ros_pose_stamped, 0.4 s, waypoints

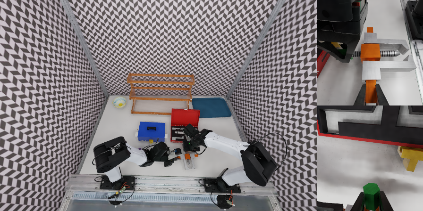R 193 -115 56, 7 23 -97, 7 -97 -22, 22. L 140 -55 57, 13 -83 -54, -99 -14 -3, 14. Camera -139 46 908, 64 3 -77, 3 -100 -1
right_pose: {position: {x: 0.1930, y: -0.1155, z: 0.0563}, orientation: {x: -0.992, y: -0.030, z: -0.038, w: 0.113}}
right_gripper: {position: 0.0219}
left_pose: {position: {x: 0.1403, y: -0.0555, z: 0.0566}, orientation: {x: 0.659, y: -0.579, z: 0.370, w: 0.306}}
left_gripper: {position: 0.0138}

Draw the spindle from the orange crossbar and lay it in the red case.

right_pose: {position: {x: 0.2276, y: -0.1191, z: 0.0660}, orientation: {x: -0.992, y: -0.013, z: -0.076, w: 0.103}}
right_gripper: {position: 0.0103}
left_pose: {position: {x: 0.1165, y: -0.0595, z: 0.0588}, orientation: {x: 0.628, y: -0.607, z: 0.351, w: 0.338}}
left_gripper: {position: 0.0004}
